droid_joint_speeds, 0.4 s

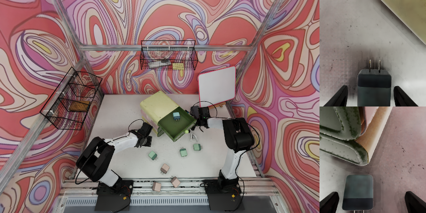R joints 9 112 59 -3 -36 -41, 414 -136 33, 37 66 -65, 88 -48 0, 90. L joints -33 89 43 -24 -10 -24, 276 157 22, 38 -3 -92, -13 -99 -2, 63. Camera -129 53 883, 64 0 -77, -1 -100 0

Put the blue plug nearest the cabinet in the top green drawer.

[0.00, 0.00, 0.02, -0.03, 0.01, 0.00, 0.05, 0.00, 0.00, -0.01, 0.02, 0.00, 0.00, 0.33]
